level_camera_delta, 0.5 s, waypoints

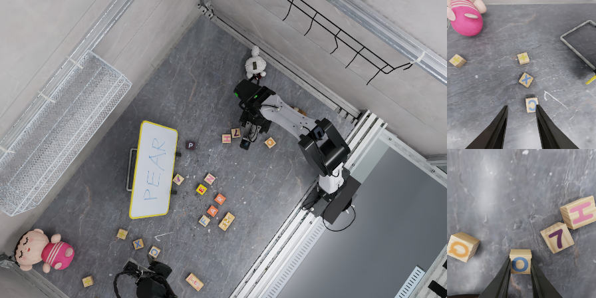R 104 1194 166, -9 97 -25, -92 1 38, 29. L -253 1129 -291, -52 76 40, 61 0 80, 45. Camera 1210, 0 100 8, 100 0 0

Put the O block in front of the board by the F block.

R499473501501500500471 L500500500500500500499
